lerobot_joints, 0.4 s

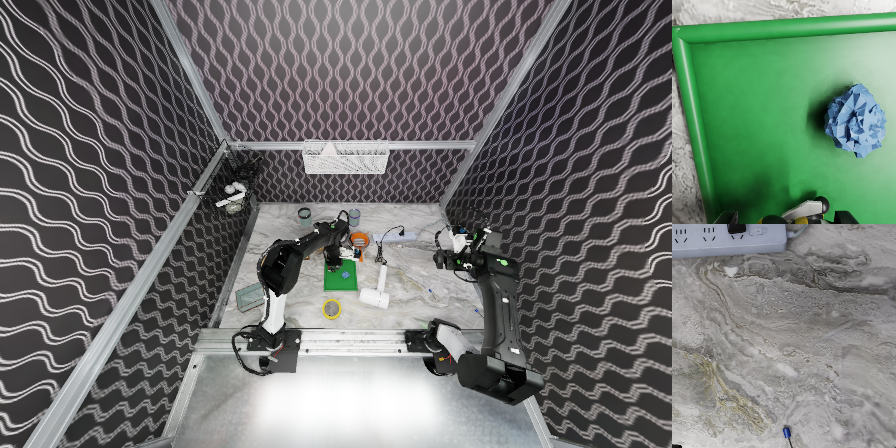R joints -18 57 64 -64 -11 -16, 241 -351 228, 57 0 -82, 0 -100 0, 93. L joints -34 115 87 -58 10 58, 307 60 54, -5 -17 -98, -100 5 4, 45. Camera -126 58 887, 63 1 -78, 1 -100 -1
{"right_j1.pos": -18.4, "right_j2.pos": 56.9, "right_j3.pos": 63.9, "right_j4.pos": -63.7, "right_j5.pos": -11.0, "right_j6.pos": -15.5, "right_grip.pos": 100, "left_j1.pos": -33.5, "left_j2.pos": 115.2, "left_j3.pos": 86.9, "left_j4.pos": -58.4, "left_j5.pos": 10.2, "left_j6.pos": 58.2, "left_grip.pos": 48}

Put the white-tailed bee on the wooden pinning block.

{"right_j1.pos": -18.4, "right_j2.pos": 56.9, "right_j3.pos": 63.9, "right_j4.pos": -63.7, "right_j5.pos": -11.0, "right_j6.pos": -15.5, "right_grip.pos": 100, "left_j1.pos": -33.6, "left_j2.pos": 113.4, "left_j3.pos": 88.6, "left_j4.pos": -58.7, "left_j5.pos": 10.9, "left_j6.pos": 58.6, "left_grip.pos": 48}
